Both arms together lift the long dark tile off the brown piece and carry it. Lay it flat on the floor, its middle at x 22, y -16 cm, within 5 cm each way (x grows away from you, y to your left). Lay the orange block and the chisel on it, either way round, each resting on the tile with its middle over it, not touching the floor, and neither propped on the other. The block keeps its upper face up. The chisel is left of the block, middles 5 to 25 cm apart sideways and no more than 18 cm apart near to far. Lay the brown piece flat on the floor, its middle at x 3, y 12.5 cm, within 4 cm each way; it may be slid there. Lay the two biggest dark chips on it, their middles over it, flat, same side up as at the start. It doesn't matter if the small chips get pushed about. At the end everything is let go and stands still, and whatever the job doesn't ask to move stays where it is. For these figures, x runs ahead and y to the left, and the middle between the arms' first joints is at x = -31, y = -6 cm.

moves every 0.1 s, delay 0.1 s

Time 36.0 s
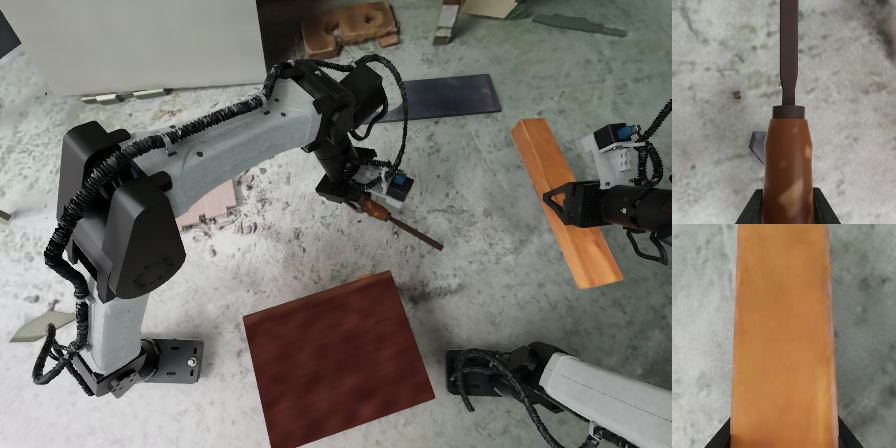C575 R598631301486587547599509513048 L512636298537588470452491413027

R491481550510520492490 L497476537507480494490
R492481551511519492490 L497476536507480494490
R491481554511519493490 L496476537507480494490
R492481558511520493490 L496476538507479495490
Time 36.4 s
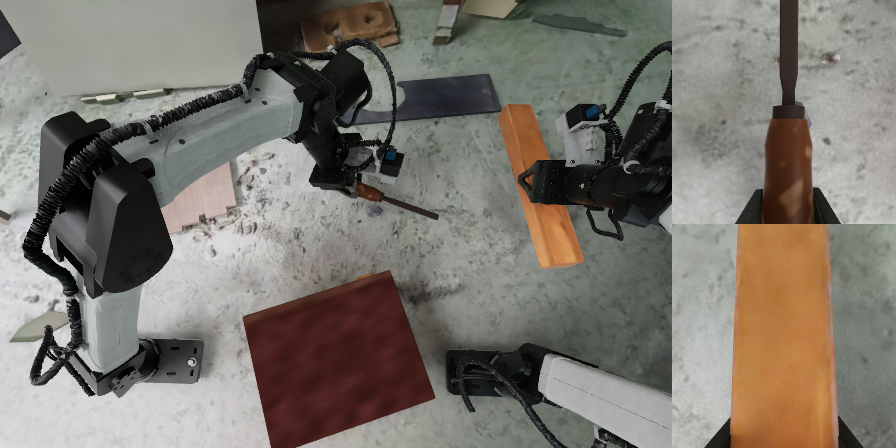C575 R588632309495589546600507499048 L508636306541589479472490404027

R493478560512519492490 L497475537508480495490
R491474564514519492490 L496475538508480495490
R489473565514520492490 L496474539508480495490
R489474563514520492490 L496474539508480494490
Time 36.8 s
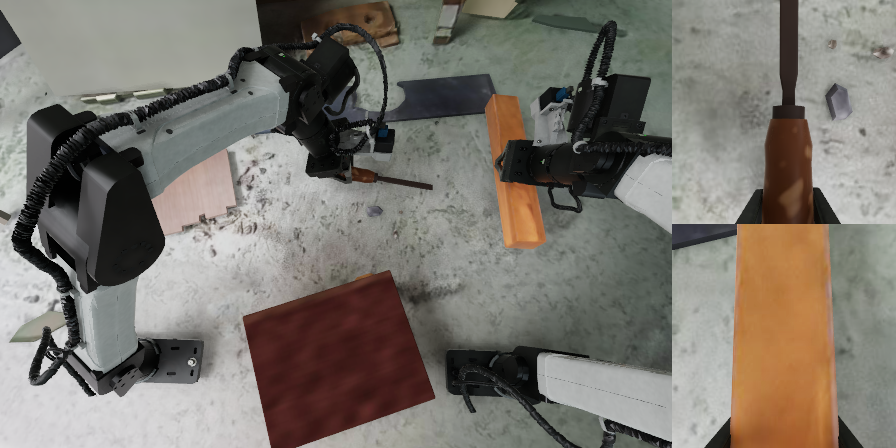C575 R581633317501590544599505488048 L506637313543589486489490401027

R487475562514520493490 L496473540509480494490
R486477559513520493490 L496473542509479494490
R487478555512520493490 L496473540509480495490
R485480553511520493490 L496473542509480495490
